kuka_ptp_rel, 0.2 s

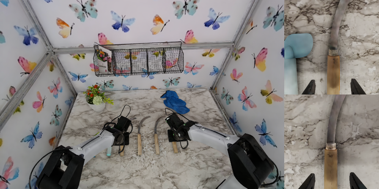R joints 29 98 58 -34 12 29, 317 -159 44, 34 -2 -94, -1 -100 2, 49. L joints -30 95 56 -33 -10 -28, 316 162 45, 35 1 -94, -1 -100 -1, 49. Camera -51 46 831, 68 -2 -73, -5 -100 -1

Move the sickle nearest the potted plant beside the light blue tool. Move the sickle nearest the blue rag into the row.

R: PTP_REL {A1 0.36, A2 -1.53, A3 2.98, A4 -4.07, A5 0.20, A6 0.33}
R: GRIP(50.1)
L: PTP_REL {A1 -0.48, A2 -1.49, A3 2.93, A4 -3.93, A5 -0.33, A6 -0.36}
L: GRIP(50.0)
